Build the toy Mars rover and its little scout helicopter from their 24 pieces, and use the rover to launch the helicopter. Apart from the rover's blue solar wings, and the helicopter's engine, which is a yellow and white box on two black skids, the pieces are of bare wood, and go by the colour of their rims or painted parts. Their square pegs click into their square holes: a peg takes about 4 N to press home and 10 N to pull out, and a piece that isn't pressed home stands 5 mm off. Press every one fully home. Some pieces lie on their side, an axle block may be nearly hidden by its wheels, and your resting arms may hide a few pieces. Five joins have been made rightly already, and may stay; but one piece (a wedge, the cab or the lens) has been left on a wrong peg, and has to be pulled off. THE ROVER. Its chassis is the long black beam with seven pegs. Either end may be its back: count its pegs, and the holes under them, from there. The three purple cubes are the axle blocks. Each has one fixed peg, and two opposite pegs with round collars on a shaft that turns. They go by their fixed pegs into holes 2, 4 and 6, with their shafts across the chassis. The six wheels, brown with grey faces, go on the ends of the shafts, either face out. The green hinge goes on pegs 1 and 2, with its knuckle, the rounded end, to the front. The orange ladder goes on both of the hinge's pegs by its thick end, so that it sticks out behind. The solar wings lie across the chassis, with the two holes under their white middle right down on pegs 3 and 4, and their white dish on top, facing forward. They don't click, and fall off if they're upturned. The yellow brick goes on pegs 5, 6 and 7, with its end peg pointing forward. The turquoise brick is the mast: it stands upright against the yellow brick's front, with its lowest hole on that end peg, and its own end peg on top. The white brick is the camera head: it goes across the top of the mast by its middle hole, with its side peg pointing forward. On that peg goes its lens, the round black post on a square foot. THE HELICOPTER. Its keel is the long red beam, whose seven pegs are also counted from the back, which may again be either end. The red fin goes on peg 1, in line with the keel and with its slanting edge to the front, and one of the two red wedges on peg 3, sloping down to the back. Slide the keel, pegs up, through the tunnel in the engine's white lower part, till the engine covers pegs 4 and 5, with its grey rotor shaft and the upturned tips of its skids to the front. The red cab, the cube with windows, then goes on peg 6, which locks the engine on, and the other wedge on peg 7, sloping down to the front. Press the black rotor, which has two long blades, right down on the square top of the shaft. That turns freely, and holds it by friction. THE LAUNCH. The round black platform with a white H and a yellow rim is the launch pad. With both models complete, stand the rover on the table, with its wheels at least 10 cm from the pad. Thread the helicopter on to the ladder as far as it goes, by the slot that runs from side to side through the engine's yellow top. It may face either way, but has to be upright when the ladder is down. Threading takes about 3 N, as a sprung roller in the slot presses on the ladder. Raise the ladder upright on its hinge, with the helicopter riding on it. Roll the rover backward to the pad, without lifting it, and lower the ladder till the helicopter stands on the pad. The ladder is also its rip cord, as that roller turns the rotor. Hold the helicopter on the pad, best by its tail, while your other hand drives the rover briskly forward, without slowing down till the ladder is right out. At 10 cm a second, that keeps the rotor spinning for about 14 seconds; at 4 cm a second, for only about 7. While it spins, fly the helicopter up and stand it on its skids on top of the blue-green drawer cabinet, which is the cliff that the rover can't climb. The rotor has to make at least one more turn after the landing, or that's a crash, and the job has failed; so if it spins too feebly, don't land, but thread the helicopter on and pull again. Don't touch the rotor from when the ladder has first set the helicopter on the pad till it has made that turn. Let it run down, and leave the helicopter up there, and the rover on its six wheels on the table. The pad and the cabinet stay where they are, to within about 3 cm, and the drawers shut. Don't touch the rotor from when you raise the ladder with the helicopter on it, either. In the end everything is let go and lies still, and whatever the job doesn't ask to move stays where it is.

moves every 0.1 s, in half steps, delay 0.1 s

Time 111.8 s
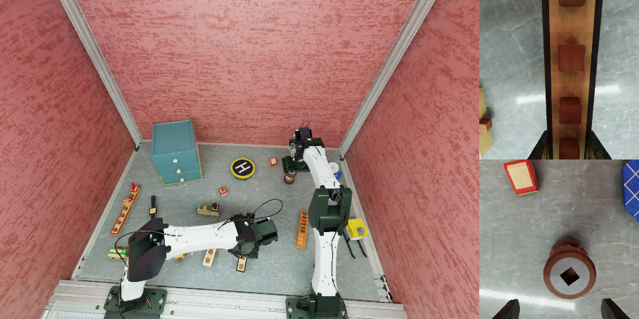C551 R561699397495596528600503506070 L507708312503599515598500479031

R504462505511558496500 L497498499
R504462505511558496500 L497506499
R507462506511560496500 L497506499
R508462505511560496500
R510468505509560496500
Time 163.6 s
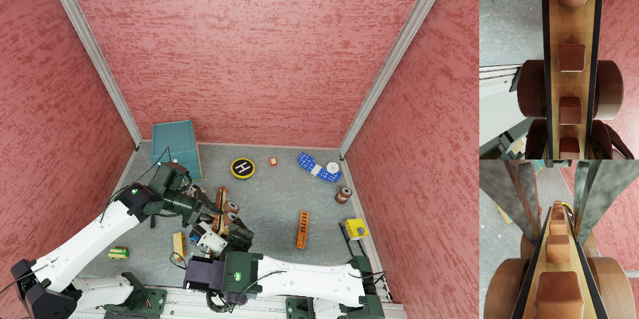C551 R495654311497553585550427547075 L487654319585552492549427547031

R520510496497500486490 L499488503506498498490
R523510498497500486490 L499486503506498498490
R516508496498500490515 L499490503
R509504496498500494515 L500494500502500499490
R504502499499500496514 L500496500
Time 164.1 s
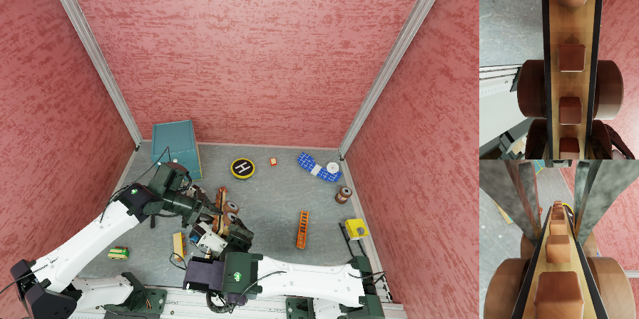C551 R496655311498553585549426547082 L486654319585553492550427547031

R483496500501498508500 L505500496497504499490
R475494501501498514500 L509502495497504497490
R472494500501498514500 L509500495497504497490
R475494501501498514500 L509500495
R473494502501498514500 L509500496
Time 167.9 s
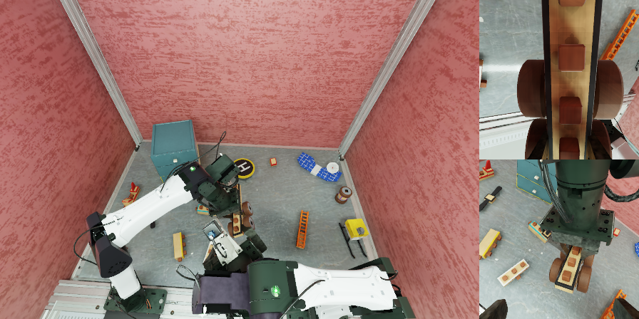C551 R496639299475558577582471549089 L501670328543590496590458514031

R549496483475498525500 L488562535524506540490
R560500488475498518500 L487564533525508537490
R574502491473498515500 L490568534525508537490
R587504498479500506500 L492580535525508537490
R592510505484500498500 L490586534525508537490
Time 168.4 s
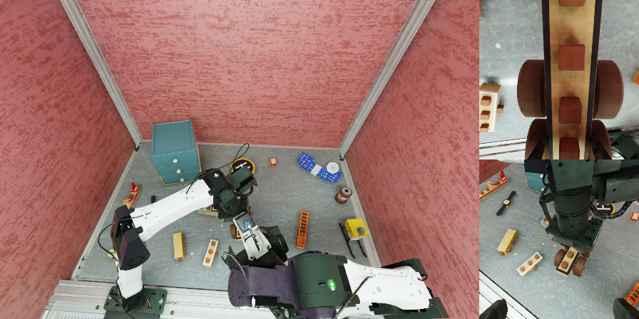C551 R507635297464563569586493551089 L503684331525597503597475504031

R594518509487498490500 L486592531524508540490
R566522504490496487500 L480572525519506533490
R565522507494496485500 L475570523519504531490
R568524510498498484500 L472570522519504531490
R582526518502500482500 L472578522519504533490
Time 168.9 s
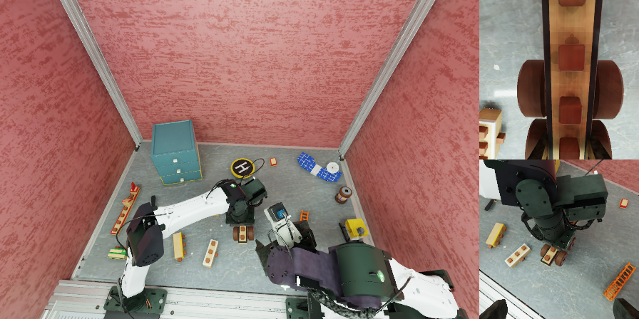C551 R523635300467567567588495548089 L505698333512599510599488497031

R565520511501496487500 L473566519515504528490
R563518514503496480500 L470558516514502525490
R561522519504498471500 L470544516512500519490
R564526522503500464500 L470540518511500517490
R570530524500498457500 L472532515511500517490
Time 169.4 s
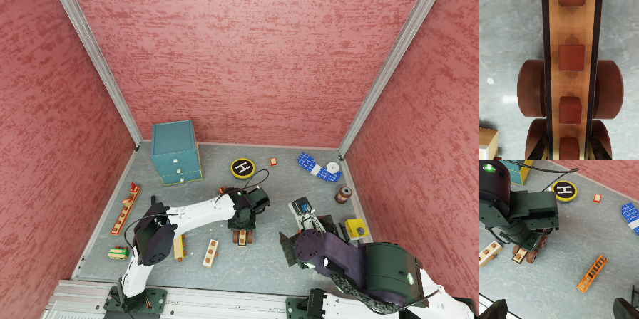C551 R539636305479567571591486540089 L506708334507599513600494495031

R574528525498498451500 L469524514509500518490
R549522515496492463500 L468518512509500518490
R540522515491488461500 L468514510507500519490
R544524519486490458500 L465514509507500519490
R558528529480496454500 L465514509507500519490
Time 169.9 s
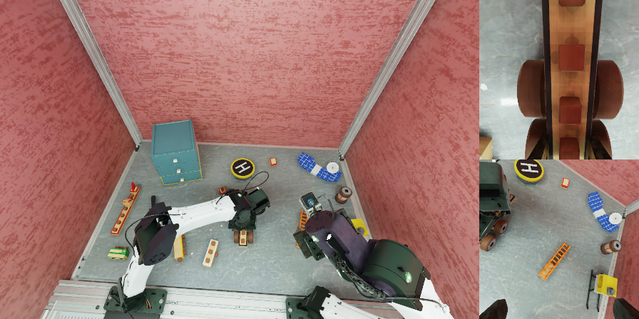C551 R555639311504571571587462533089 L506710335507599515600494495031

R560530533473494453500 L466514507505500518490
R557532536465488460500 L472510506504500516490
R556530538461486466500 L482504505504500509490
R533518530472482479500 L489500504
R529516531474480489500 L494500502
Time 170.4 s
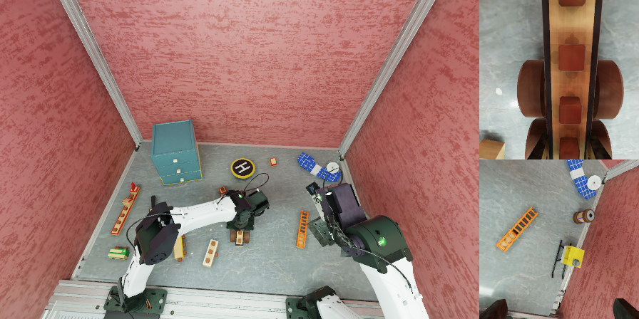C551 R569645317529580553578449535089 L503712336501598517600501494031

R537518535474482495500
R553518537475490497500
R550524547475488501500
R547528550474486506500
R551526553478486509500
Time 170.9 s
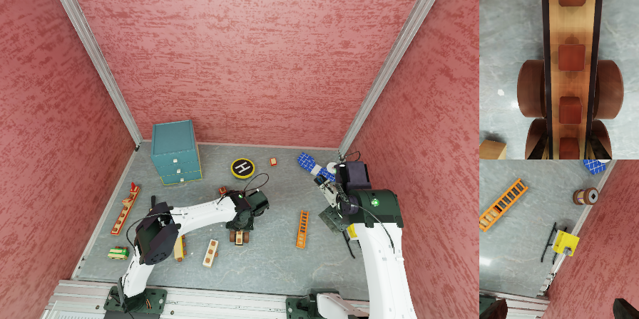C551 R581650323533588534577454545089 L502712336500598518600501494031

R531518542486486508500
R529520542489486511500
R534522543491490514500
R550528551488494518500
R532524539491494514500
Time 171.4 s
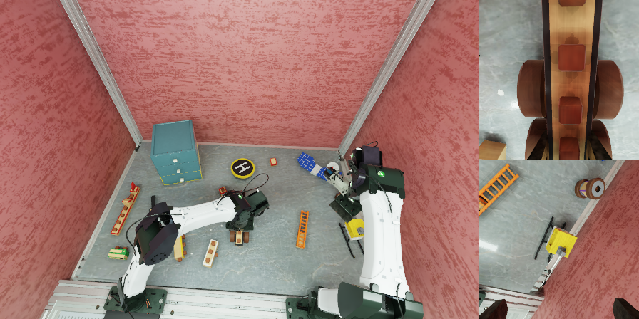C551 R594656332530593520579464549089 L502712336500598518600501494031

R527528541496492512500
R529526542501492513500
R543530554503496514500
R535526546502496512500
R530532550503496514500
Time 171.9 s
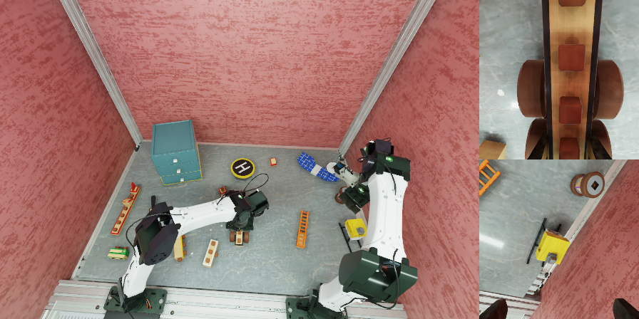C551 R603662339525596515582471549089 L502712336500598518600501494031

R529532553506496515500
R541538561508498514500
R530534549505498513500
R526538550505498513500
R524538555508498514500
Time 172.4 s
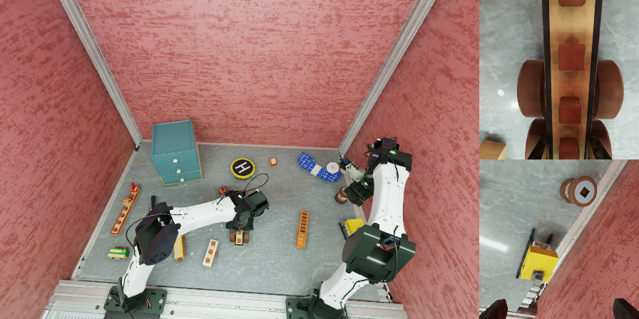C551 R611669348520597513585476547089 L502712336500598518600501494031

R531544563508500516500
R523538549508498514500
R516544552508500514500
R510546554510500515500
R514552563511502517500
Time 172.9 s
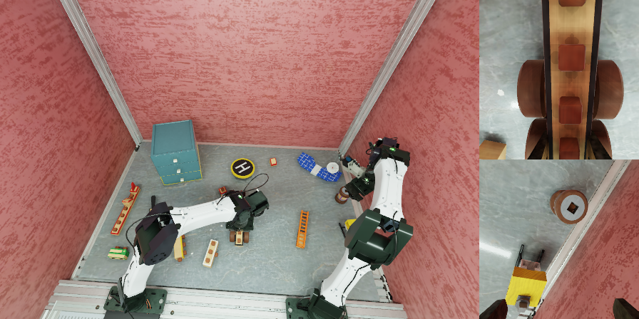C551 R617678357516598514587480544089 L502712336500598518600501494031

R511546551510502515500
R505542545510502513500
R496532538511502513500
R491530538511502513500
R490532536511502513500
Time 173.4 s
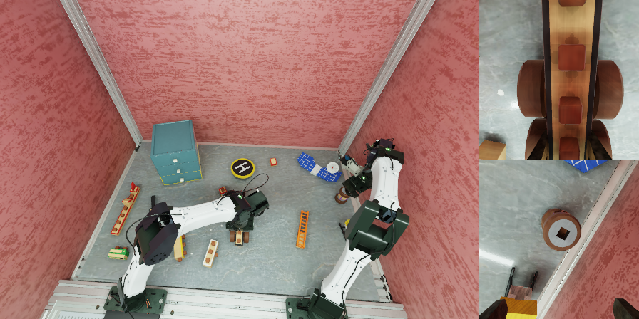C551 R620687365511598517589483541089 L502712336500598518600501494031

R488532530509500512500
R487530527507500512500
R485530521504500511500
R486534518502500512500
R485532517502498512500
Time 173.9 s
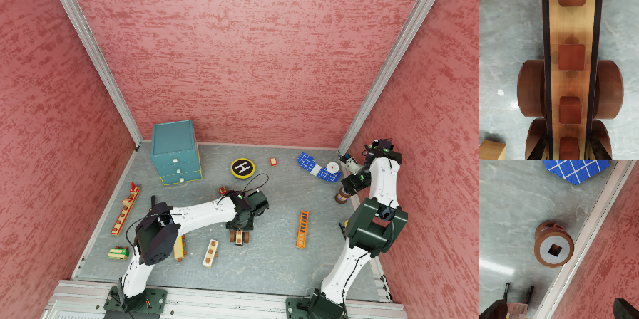C551 R620689369511597520591482538089 L502712336500598518600501494031

R483532517502498512500
R482528514502498512500
R481522512502496512500
R481520507502496510500
R481520505500496511500
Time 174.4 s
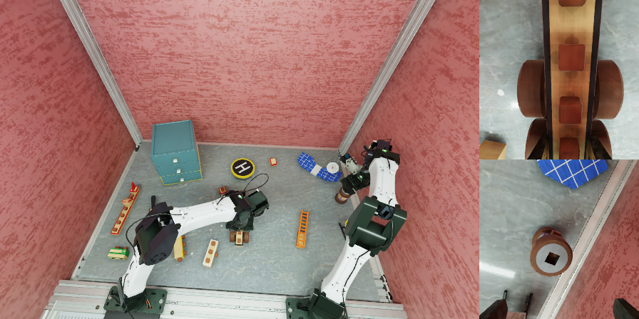C551 R621691371510597521591483537089 L502712336500598518600501494031

R481520505500496511500
R480520504500496511500
R484518502499496509500
R487512501500496506500
R494504502
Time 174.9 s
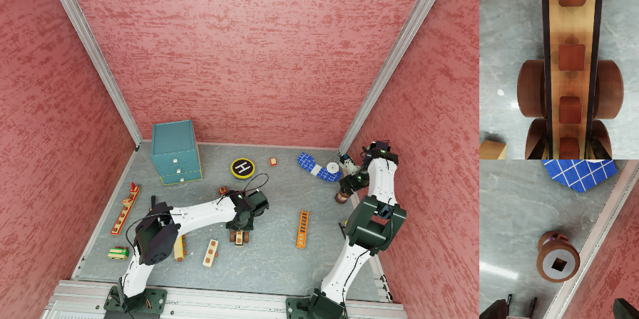C551 R619693371506598521592487538089 L502712336500598518600501494031

hold
hold
hold
R502498499499500498481
R502498499499500498481
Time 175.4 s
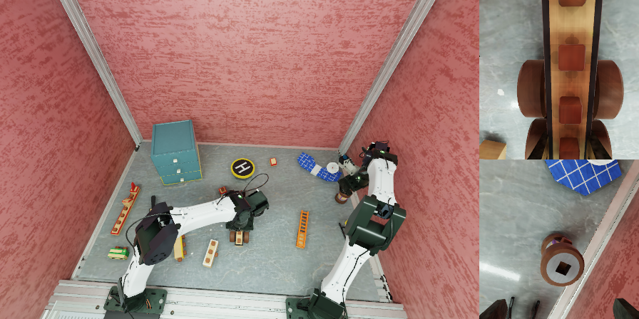C551 R618694371504598521592488538085 L502712336500598518600501494031

R502498499499500498490
hold
hold
hold
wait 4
L500498500500500500515
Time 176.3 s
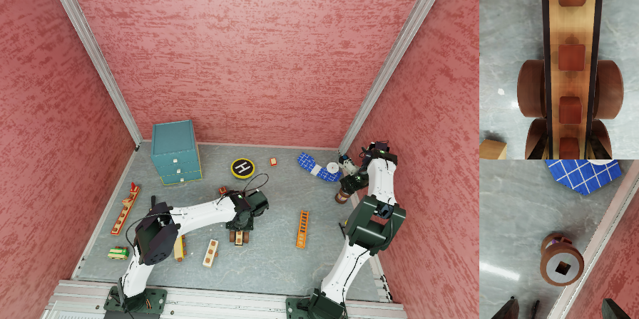C551 R618694371505598521591487538071 L502712336500598518600501494031

L500498500500500500515
L500498500500500500514
L508498505
L514496508
L514496508
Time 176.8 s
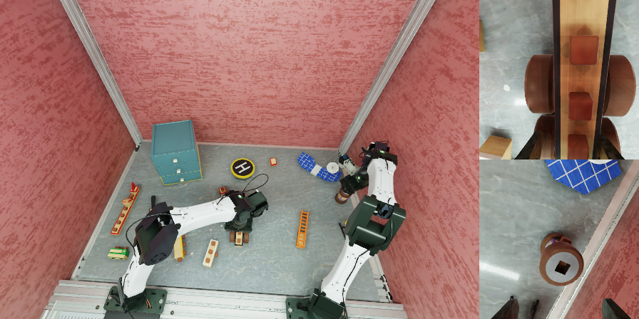C551 R618694371505598521591487538071 L501712335498599516600503494045

L513496506
L511498506
L508498505
L506498504
L503498503
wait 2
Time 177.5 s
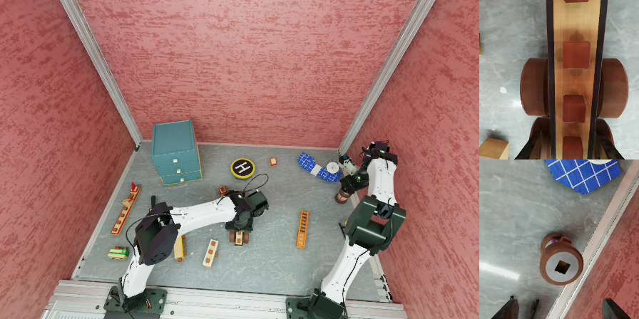C551 R618694371505598521591487538071 L502712336499599517600502494045

hold
L501478497500500500505
L502458495500500500505
L502440493
L498434488
L491438510
L490446530
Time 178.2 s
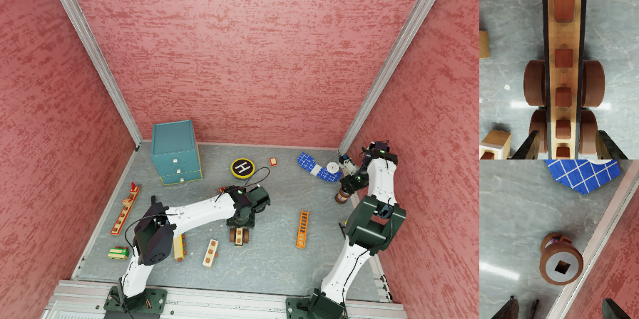C551 R618694371505598521591487538071 L504704337502598519600499494049

L490460540497500503500
L486492542494500507500
L483524533490502513500
L487542522488504513500
L493540516489506511500
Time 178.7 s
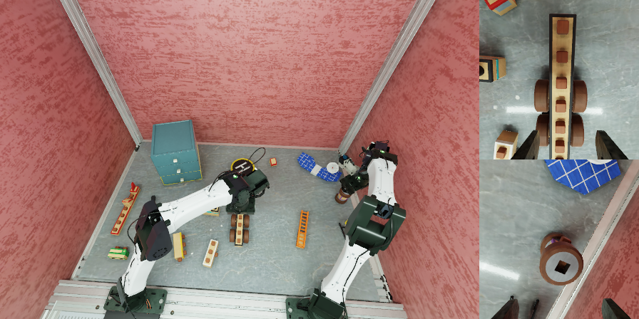C551 R618694371505598521591487538071 L504694345504598521600496496049

L496530512490504508500
L499524513493504505500
L501524513493504505500
L499528513491504505500
L501530513491504505500
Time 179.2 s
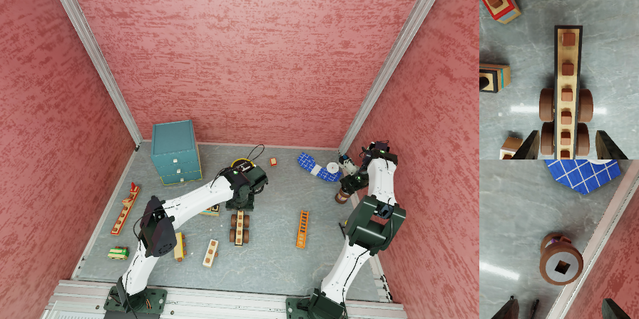C551 R618694371505598521591487538071 L503695349503598521600498495049

L498530507491504505500
L497530499491504505500
L500528496491504505500
L500526496491502505500
L500526496491502505500
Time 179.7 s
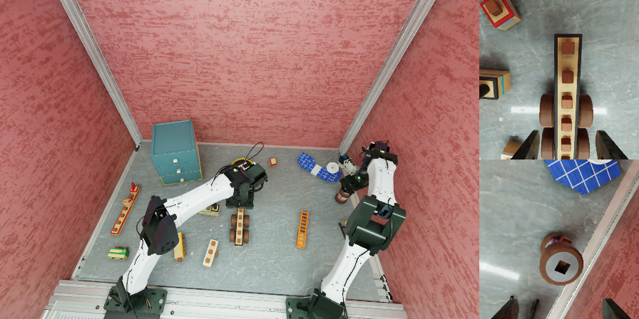C551 R618694371505598521591487538071 L503695351503598520600498495049

L500528496491502505500
L498526494493502505500
L499516496
L497504499
hold
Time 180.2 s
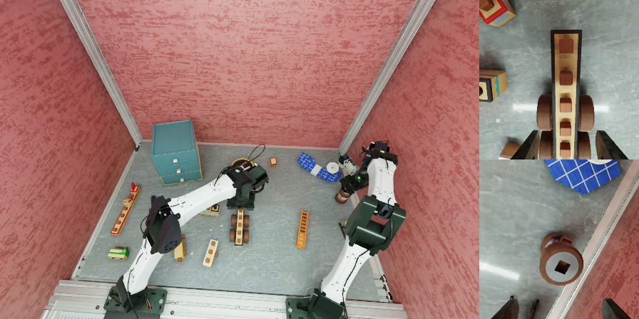C551 R618694371505598521591487538071 L504698351502598517600499494049

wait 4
R504518505 L498520501
R506534510 L499538503
R505534509 L501532504
R505544507 L508528510
R502548506 L512524515504500494500
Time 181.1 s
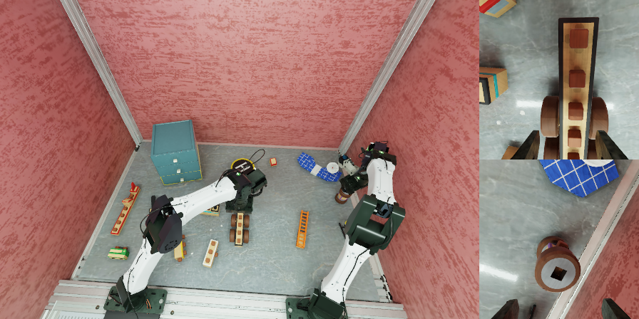C551 R619696373506597522591486538071 L502704350499599515600502494049

R502550506 L510528513
R501540504 L509520512
R501536502 L510520509
R501530502 L509522507
R501532502 L507524506
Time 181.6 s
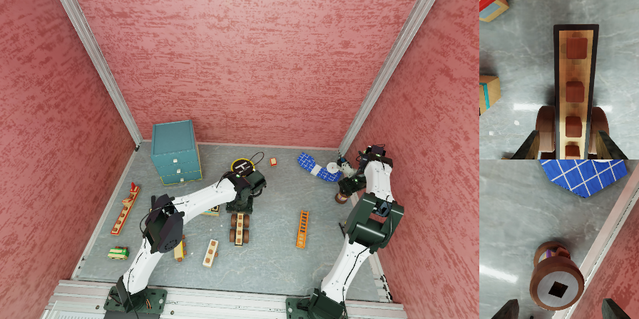C551 R620701374506597522591486538071 L502707351500599516600501494049

R500536500 L507526506
R500538500 L507526506
R499538498 L507526506
R499530498 L507518506
R497524497 L507512506
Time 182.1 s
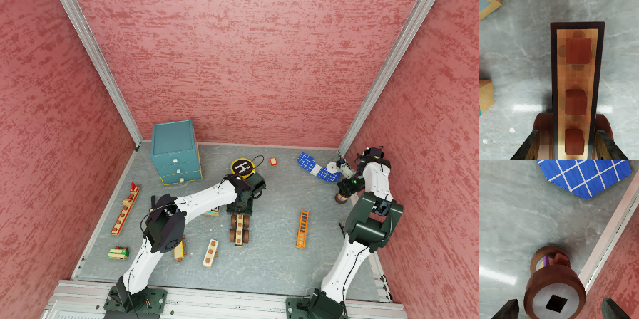C551 R620704374506597522591486538071 L502711351500599516600501494049

R497520497 L505508507
R496518495 L504506505
R495518493 L504506505
R497518493 L503508503
R498514494 L503506503
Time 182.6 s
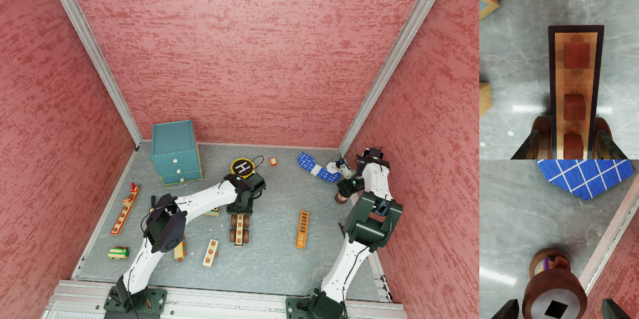C551 R620706374506597522591486538071 L503711352501599516600500494049

R499508498 L503504501
R500504500
hold
hold
R499502498500500500460 L500500500500500500460
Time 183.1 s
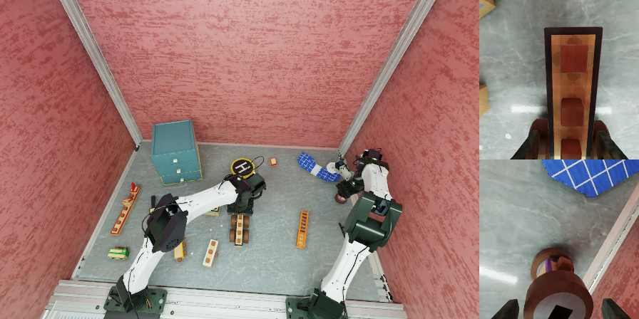C551 R620707374505598521591487538071 L503712352501599516600500494049

R499502498500500500460 L500500500500500500460
R499500498500500500460 L500500500500500500471
R499500498500500500460 L500500500500500500470
R499500498500500500460 L500500500500500500470
hold
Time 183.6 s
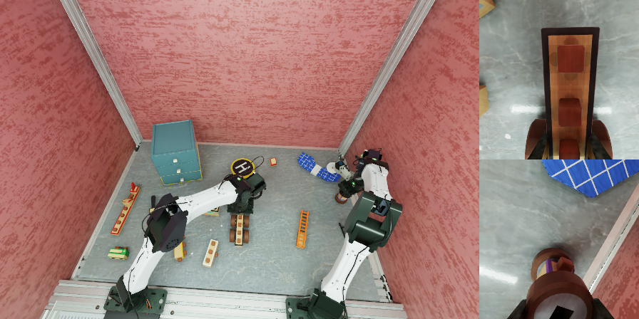C551 R620707374505598521591487538052 L503712352501599516600500494031

hold
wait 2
R499478498 L499478498
R499456498 L499456498
R491414516504490505490 L500414494494500490490
R485372538511480511490 L503374490489500478490
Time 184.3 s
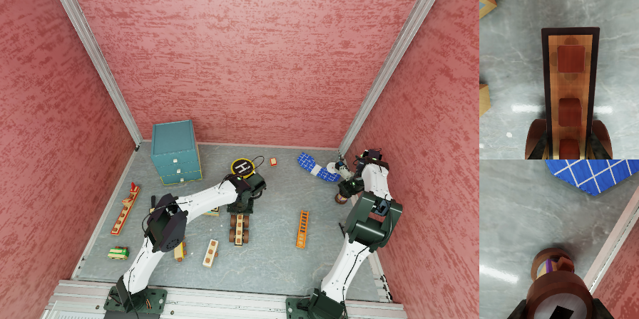C551 R620705373504598519591488539052 L503710352501599515600500494031

R463352542519470516490 L500352472482500470490
R433362520515462522490 L495336453480502465490
R431418488502470523490 L495364453485502472490
R410436473501468523490 L495360433484504465490
R394440460501466525490 L497362420481504462490
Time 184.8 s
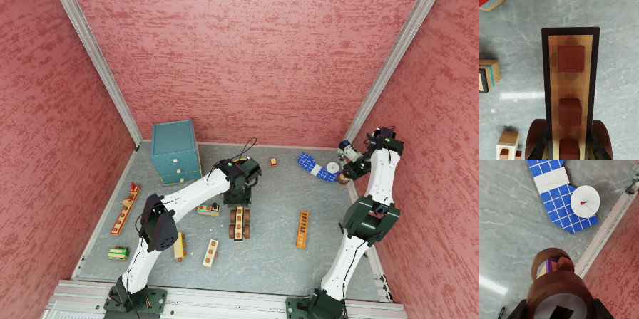C551 R615681382496595532585486551052 L503693349513599505599487496031

R391432457505466524490 L495370410480504460490
R395408455516468519490 L494382406478502461490
R401400455521472515490 L494398406479502463490
R429416465520480512490 L500424429482500470490
R433430470519482510490 L501430431484500470490
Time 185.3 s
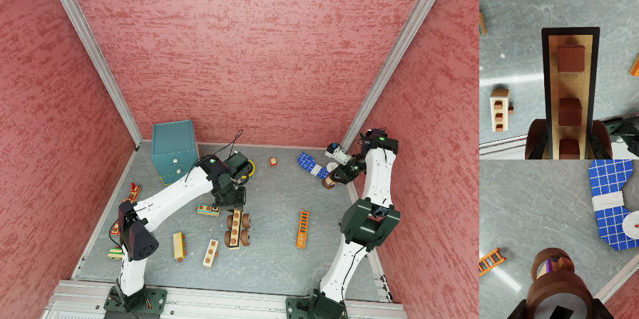C551 R597676374478593528576498565052 L501677335529595493595470497031

R429444467516480513490 L502432428483500468490
R417446457514478514490 L500426416482500464490
R435440471519482510490 L508424432489500466490
R433438470521482509490 L513424433489500461490
R429442465521482511490 L514430430487502460490
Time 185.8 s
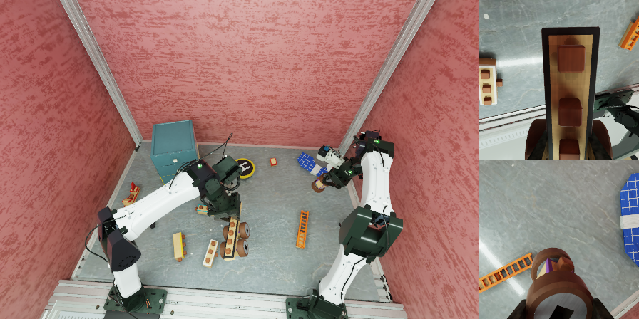C551 R584671366468591528568501573052 L498671324541590484591459502031

R419448456518480512490 L509436424482502460490
R435450470517484511490 L513436439486502465490
R436448469519484510490 L517434444487502462490
R434454463518484512490 L516438447487502460490
R421458451516482513490 L511442440482502460490
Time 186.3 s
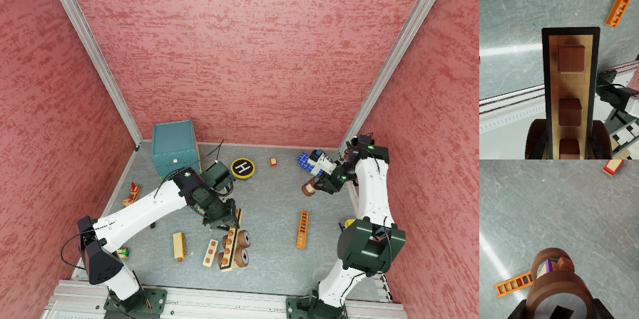C551 R573669360462588527561503579052 L498669316551583477586449507031

R435454465518486512490 L513440450486502463490
R437454464518486512490 L516438459487504460490
R434458461517486515490 L517442466486504458490
R423464451515482516490 L512446465483504455490
R436462463514486514490 L512444470487504460490
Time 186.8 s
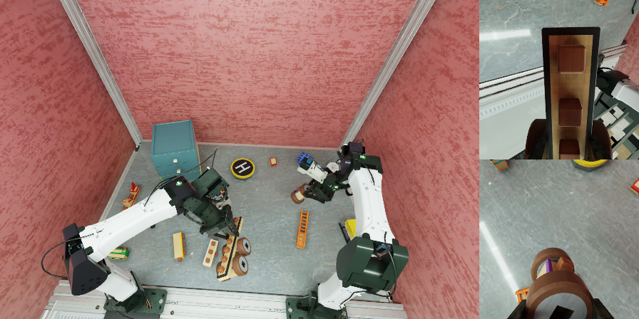C551 R561668351454585525554504584052 L498668309560574470579440512031

R438462462514486514490 L514440480493502466490
R437466458515486516490 L516438485497504471490
R426470447513484516490 L512444487499504477490
R439466459512488515490 L508450486498504479490
R440464461513490516490 L508450486499504481490
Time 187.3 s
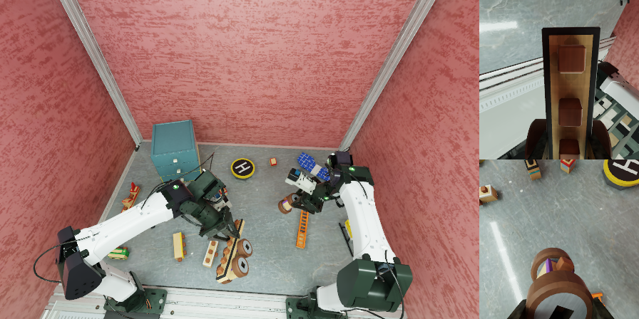C551 R548668341447582522543504590052 L498667307566567467574435515031

R437470458511488517490 L506456487500502483490
R425476445510484520490 L503466492501502487490
R441470459511488517490 L503480497502502493490
R444470460512490519490 L504494499
R440474457512488519490
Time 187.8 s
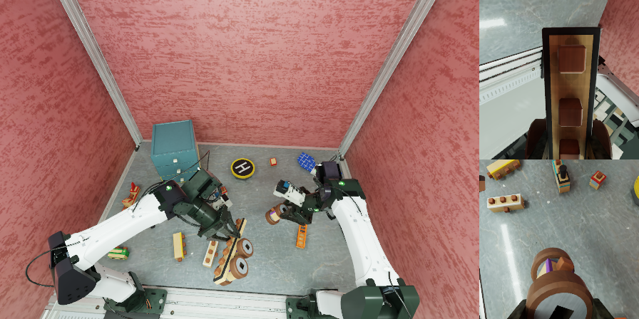C551 R537668332441578518534504594052 L499661305571562466569429515031

R429478444508484521490 L503502503
R444472460509488518490 L501500504
R446474461508488521490 L501502504
R444480455509486522490 L501502504
R434486440508480525490 L501506502
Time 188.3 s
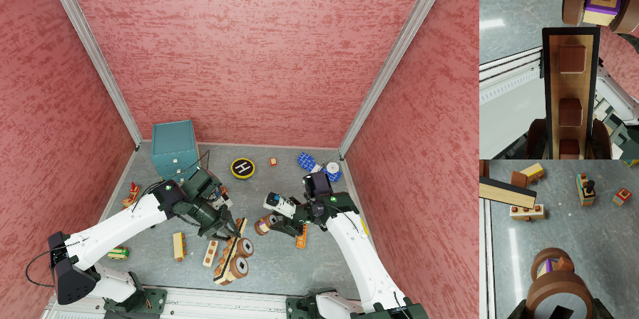C551 R527670322434574513525505597052 L499660306571561466568428514031

R448476456509486522490 L501506502
R454474464509486524490 L500508500
R460478468509484524490 L501508502
R460484462507482523490 L498506501
R463480465507482523490 L498504501
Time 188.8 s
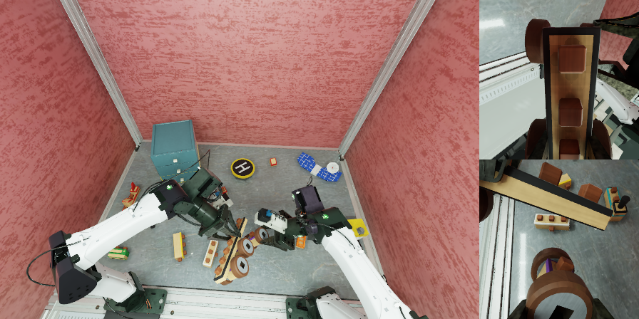C551 R519674312428569505513506599052 L499660306571561466568429514031

R466474473508486521490
R474470482507490519490
R476464492507492517490
R477462501506494515490
R473460502506494515490
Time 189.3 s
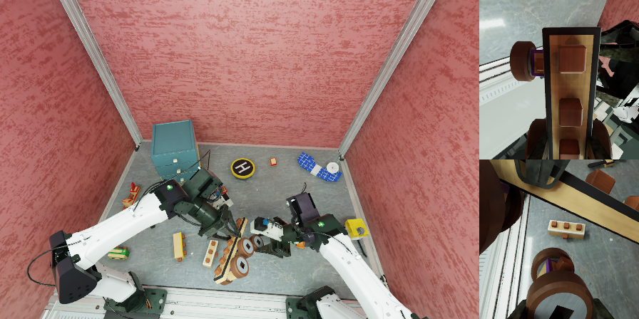C551 R515675307424565500505506600052 L499660306571562466569429514031

R472460505505496513490
R472458506505496513490
R473456508505496513490
R478456509507498512490
R482456509507498512490
